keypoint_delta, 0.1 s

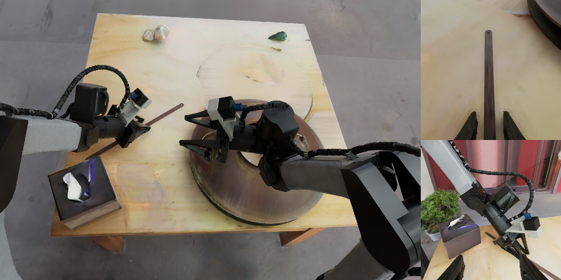R -2 523 326, -99 3 13, 13 0 99, 60. L -126 691 443, 60 63 49, 63 1 -78, 30. Camera 704, 8 86 50, 100 -9 0

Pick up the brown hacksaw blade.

R500500500501500505500500496 L497506498495505501500506493
